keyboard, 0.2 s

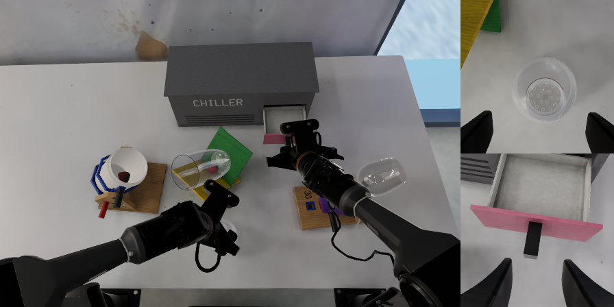R 135 724 364, -8 76 64, 99 -1 13, 39. L -70 736 166, 12 98 18, 80 2 -60, 76. Camera 852, -4 90 44, 100 4 0

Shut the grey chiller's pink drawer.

R> a2 f9 w3 k1 q1
